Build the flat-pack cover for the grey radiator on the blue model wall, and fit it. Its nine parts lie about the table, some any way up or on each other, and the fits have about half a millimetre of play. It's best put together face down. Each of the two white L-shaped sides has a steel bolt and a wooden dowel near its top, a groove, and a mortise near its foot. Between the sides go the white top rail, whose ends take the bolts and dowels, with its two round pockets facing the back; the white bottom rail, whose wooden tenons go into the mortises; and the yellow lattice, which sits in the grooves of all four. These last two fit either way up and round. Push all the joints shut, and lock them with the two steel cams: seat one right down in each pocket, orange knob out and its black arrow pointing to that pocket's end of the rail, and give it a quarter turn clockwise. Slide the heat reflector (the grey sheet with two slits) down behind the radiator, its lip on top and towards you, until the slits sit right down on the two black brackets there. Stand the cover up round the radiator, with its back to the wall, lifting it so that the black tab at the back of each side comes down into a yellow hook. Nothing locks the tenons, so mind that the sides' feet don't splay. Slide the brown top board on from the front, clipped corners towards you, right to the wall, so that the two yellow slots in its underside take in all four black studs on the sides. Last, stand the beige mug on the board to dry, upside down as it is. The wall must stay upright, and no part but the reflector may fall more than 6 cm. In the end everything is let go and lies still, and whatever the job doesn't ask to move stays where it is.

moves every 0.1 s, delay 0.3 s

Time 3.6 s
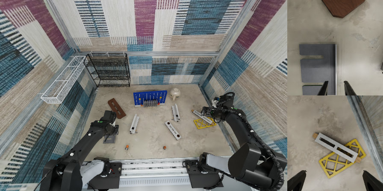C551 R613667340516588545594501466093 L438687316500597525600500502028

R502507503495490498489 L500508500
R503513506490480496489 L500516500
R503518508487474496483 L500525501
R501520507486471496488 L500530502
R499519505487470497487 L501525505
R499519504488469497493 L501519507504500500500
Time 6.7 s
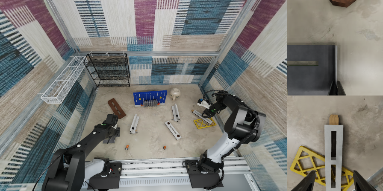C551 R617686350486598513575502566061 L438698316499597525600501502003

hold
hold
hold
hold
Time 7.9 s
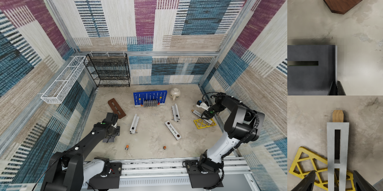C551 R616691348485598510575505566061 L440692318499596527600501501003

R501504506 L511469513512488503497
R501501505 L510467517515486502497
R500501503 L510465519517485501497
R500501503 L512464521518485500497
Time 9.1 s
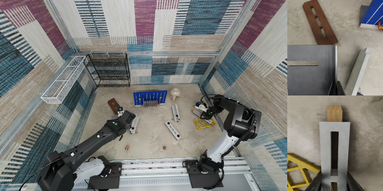C551 R616697350486598512575503566036 L458672330487579559597498524003

L518464529525485490497
L517464528524485489497
L517464527524486489497
L517464526524487488497
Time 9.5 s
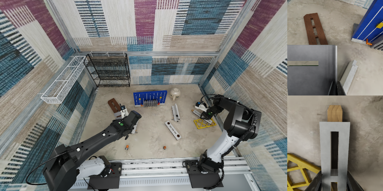C551 R616697350486598512575503566036 L464668335485570570594489531003

L518464526524487487497
R499487499 L520462527525487485497
R497475499 L522461528526486484497
R492468499499504500490 L521461527525487483497
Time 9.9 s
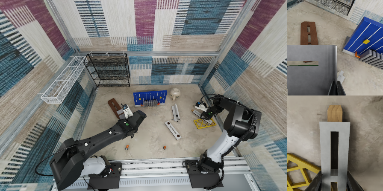C551 R616697350486598512575503566036 L470664341483559579589476538003

R490462502501508499490 L520461525524487482497
R483466505502513497490 L518461523523488482497
R479474504503518495490 L518462522523488481497
R479483503502520495490 L519463522523489480497
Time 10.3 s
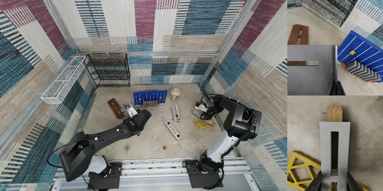C551 R615695348484598509576506565036 L478661347481546587582458540003

R481490500502522495490 L519464522523489479497
R485491502503523495490 L521465523523489478497
R487490504504523494490 L522465523523489476497
R486488507506523494490 L521467522522490476498
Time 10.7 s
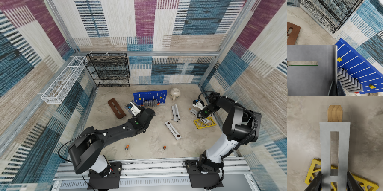C551 R606690348486598510583506555036 L484657353480534592571440537003

R485488508507524494490 L520469520521490476497
R484489508508525495490 L518471519520491476497
R483489509509526495490 L518472518519491476497
R484489510510526496490 L518474518519492475497
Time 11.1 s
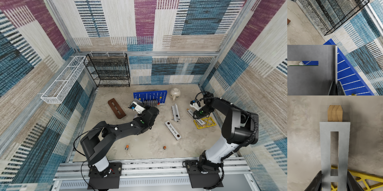C551 R599692346490599510592505539036 L491654359477522595556423531003

R485488511511526496490 L519475518519492474497
R487489512511525497490 L521477518519492473497
R488489513512524497490 L521478518519493472497
R492499514511520497490 L518479519517494473497
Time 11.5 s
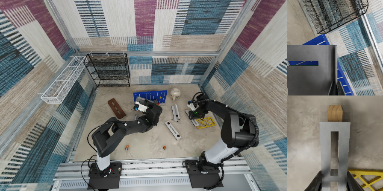C551 R591692345494599513598503520036 L497652365474512596538410522003

R497506514510516497490 L513480518515494476497
R502507515510511497490 L508481515512495481497
R505505516509508497490 L504486515509497486497
R505503516508505497490 L501490514506498491497
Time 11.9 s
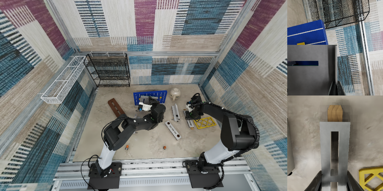C551 R585695344498599516600502502036 L504652371470504595516402509003

R504502515507503497490 L501493515505499493497
R504503512505503497490 L499492515504499495497
R504503510504502497490 L499491514504500495497
R504503508503502497490 L499491512504500496497
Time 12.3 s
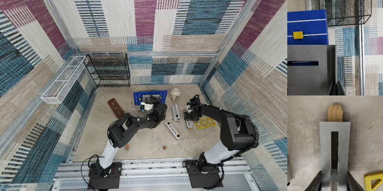C551 R584697345499598520600502496036 L507652374468502595505400503003

R504502506502502497490 L500494511503501497497
R504502504502502497490 L501496510503501497497
R504502503502502497490 L501497510
R504501503501502497490 L501496509
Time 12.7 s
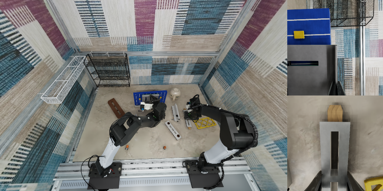C551 R584698347499597523600502495036 L506653376467501594502400502003

R503501502501501497490 L502495508
R503501501 L501495508
R503501501 L501495508
R503500501 L502495507
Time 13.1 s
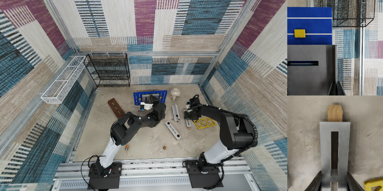C551 R585698348500597524600501495036 L506653376466500594500400500003

R502500501 L501496506
R502500501 L501496504
L501496502
L501497500
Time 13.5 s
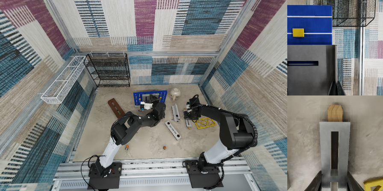C551 R585698348501597524600500494036 L506653378467500594499400499003

L501498499
hold
hold
L500498499
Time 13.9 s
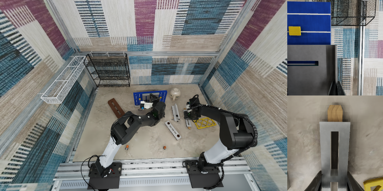C551 R585698348501597524600500494036 L506653379468499595499400499003

L500498499
L500498499
L500498499
L500498499
L500498499
L500498500
L500498500
L499498500
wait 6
R501500501500500500525
R501501501500500500525
R501501501500500500522
R500500500500500500500 L500500500
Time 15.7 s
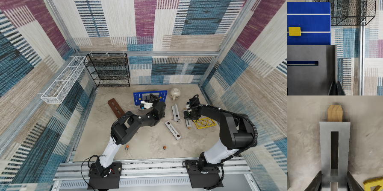C551 R585698348501597524600500494036 L506653379468500595500400500003

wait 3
R500498500
R500496500 L499500500499499500497
R500487500
R500479500 L500500501498499500497
R500471499
R498465501
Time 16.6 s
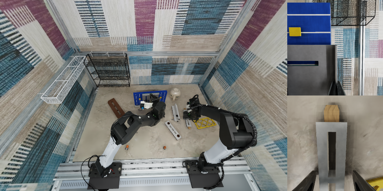C551 R586699348503597524600498494059 L506653379467500594501400500003

R496462504503499502500
R496463505504499503500
R495470503504499503500 L499499500
R495477502503499503500 L499500500
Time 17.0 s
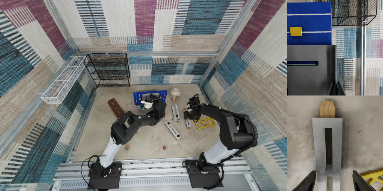C551 R587696347506598521600496493059 L506654379467501594501400502003

R495480503503499503500 L499501499
R495480504504499503500 L500502499
R495480506504499503500 L499504499
R495480506504499503500 L500505499
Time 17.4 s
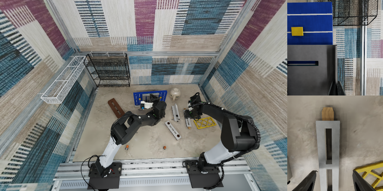C551 R587692346506598521600495493059 L506654379467502594500400502003

R495482506504499503500 L499506499
R495489504503499503500 L500508499
R496496500 L499509499
R497501499 L500510499
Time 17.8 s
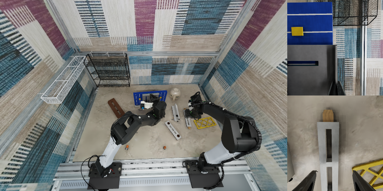C551 R587688348506597523600496493059 L506654379467502594500400502003

R499501499 L499512499
R499501500 L500513499
L499513499
L499514499
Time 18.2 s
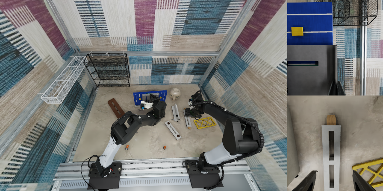C551 R586687348504597524600498493059 L506654379467501594500400502003

L499514499
L500514499
L500514499
L500514499
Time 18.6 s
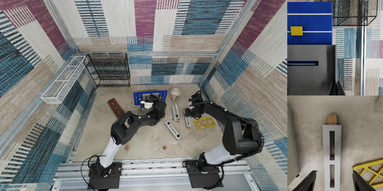C551 R586687348504597524600498493059 L506653379467501594500400501003

L500514500
L500511500
L500507500
L500505500
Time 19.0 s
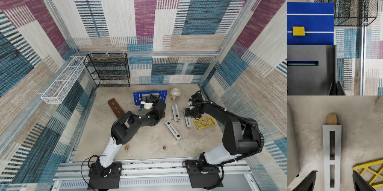C551 R586687348504597524600498494059 L506655379467501594499400500003

L500505500
L500505500
L500505500
L500505500
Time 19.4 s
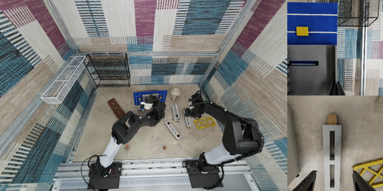C551 R586687348504597524600498494059 L506656379467501594498400500003

L500505500
L500505500
L500504500
L500504500
L500504500
L500504500
L500504500
L500504500
L500504500
L500504500
L500504500
L500502501
L500501503501500501498
L499502504
L499502505
L498502505
L498502505
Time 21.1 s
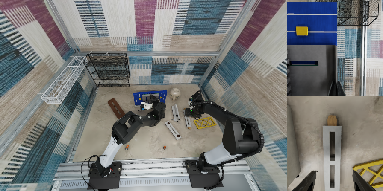C551 R586687348504597524600498494059 L506656379467500594499400500003

L499501503
L498490502
L499487500502499498498
L500489499
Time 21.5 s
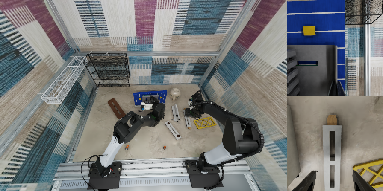C551 R586687348504597524600498494059 L507660380468501595502400502003

L501490499
L501492498
L501494498501499498498
L501495498
L500495499
L500495499
L500494499
L500494499
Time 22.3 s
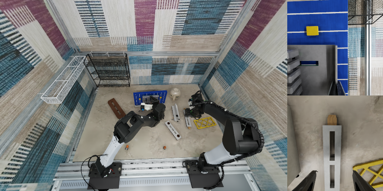C551 R586687348504597524600498494059 L506661380467501595502400502003

L500494499
L500494499
L499494499
L499494499
L500495499
L500495500
L500495500
L500495499
L499495499
L499495499
L499495499
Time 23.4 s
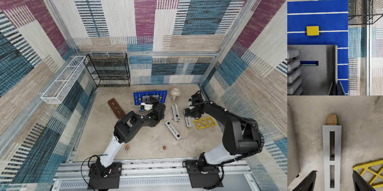C551 R586687348504597524600498494059 L507661380467502594502400502003

L499495499
L499495499
L499495499
L499495500
L499496500
L500496499
L500496500
L499496500
L499496500
L500497500
L499501500
L499506500
L499510500
L499514500
L500517500
L500521500
L500524500
L500527501
L500528501
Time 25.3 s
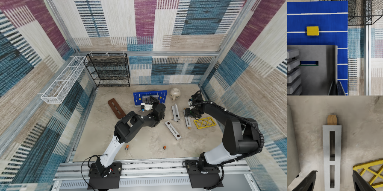C551 R586687348504597524600498494059 L506661379466500594501400501003

L500531501
L501533502497502500498
L501535502497502501498
L502535503496503502498
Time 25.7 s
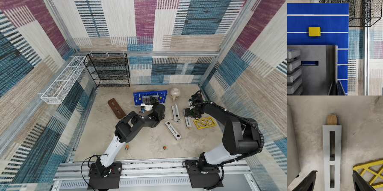C551 R586687348504597524600498494059 L506661379465499594500400499003

L502534503496503502498
L502534503496503503498
L502534503496503503498
L502534503495503503498
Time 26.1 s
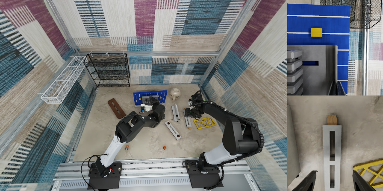C551 R586687348504597524600498494059 L506661379464499593498400498003

L503533503495504503498
L503532503495504504498
L503532503495504504498
L501516504496503503498
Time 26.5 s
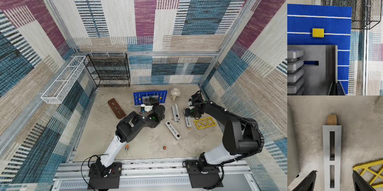C551 R586687348504597524600498494059 L506662379464498593497400497003

L499501504497502502498
L501502505496503503498
L502503505495504504498
L503504505495505504498
L503503504496505504498
L502501504497504503514
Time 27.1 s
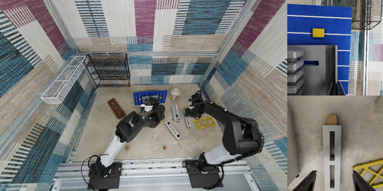C551 R586687348504597524600498494059 L506662379463499593497400497002

L502500503497504503507
L503499503497504503500
L503496503499504501500
L502494503500504499500
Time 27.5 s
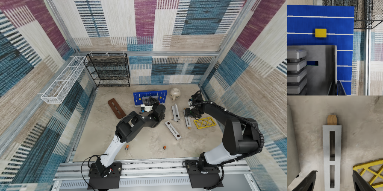C551 R586687348504597524600498494059 L506663379463501593499400500008

L501493503501503498500
L500494502501502498500
L500499501
L500502501
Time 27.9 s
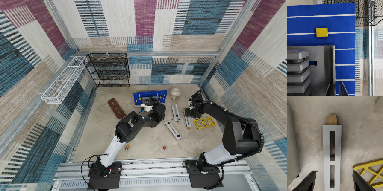C551 R586687348504597524600498494059 L506664379465502594502400503009

L500504501
L500506501
L500509501
L500512501
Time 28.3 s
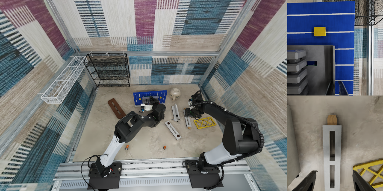C551 R586687348504597524600498494059 L506663380467502594501400503009

L500515500
L500517501
L500520500
L500523500
L500526500
L500530500
L500528500
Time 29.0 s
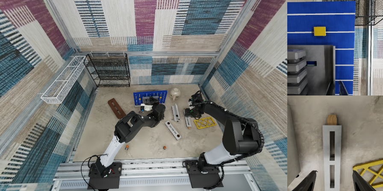C551 R586687348504597524600498494059 L506663380467502594500400502009

L500525500
L500522500
L500521500
L500521500
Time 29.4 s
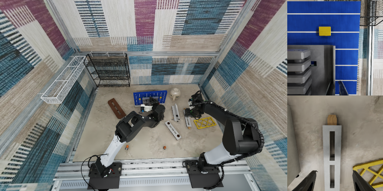C551 R586687348504597524600498494059 L506665380467502594499400501009

L500521500
L500518500
L500510500
hold
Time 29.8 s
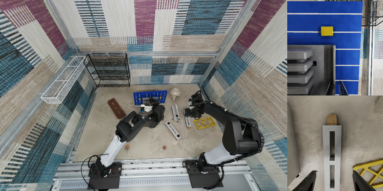C551 R586687348504597524600498494059 L506667380467502594499400501009

hold
hold
hold
hold
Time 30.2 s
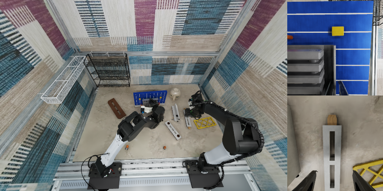C551 R586687348504597524600498494059 L506671380467502594500400502009

R492489497498497500500 L500500500500500500507
R484478494496494501500 L500500500500500500507
R476465491493491501500 L504500490500500500505
R471455492493489500500 L508500480
R474459489493489500500 L512500467499500501500
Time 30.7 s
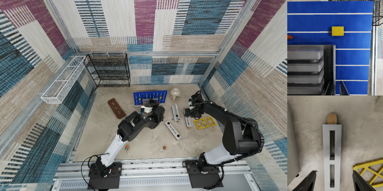C551 R585687347503597522600498494059 L506670380467502594499400502013

R478468484492491500500 L515498458499501502500
R480478480490491500500 L509495462495504508500
R478481480489490500500 L500493472492505514500
R474486483489489499500 L489485483489506520507
